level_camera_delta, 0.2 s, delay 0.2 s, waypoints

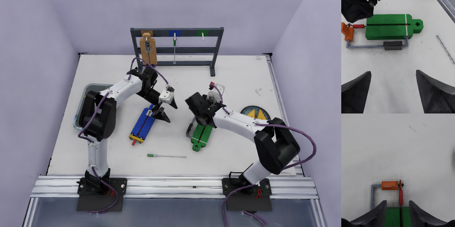R 169 880 467, 34 64 69, 90 -2 -43, 37. L 0 857 444, 82 42 -38, -41 -1 -91, 72. Camera 966, -1 89 46, 100 1 0

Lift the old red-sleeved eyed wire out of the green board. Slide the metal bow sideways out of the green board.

R500490487465498518501 L538510484500499500501
